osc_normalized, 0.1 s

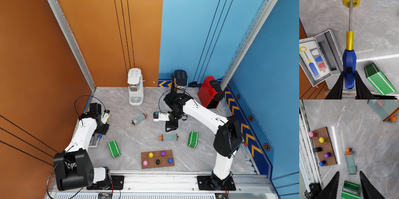R 276 -46 135, -10 28 -95, 98 -12 -14, 47. L 266 365 108, 23 12 -97, -25 -95 -18, 25. Camera -123 59 877, 64 1 -76, 1 -100 0

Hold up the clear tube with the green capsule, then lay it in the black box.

[-0.004, -0.010, -0.020, -0.024, -0.014, 0.021, 0.01, -0.013, 0.066, -0.011, -0.038, 0.057, 0.095, 1.00]
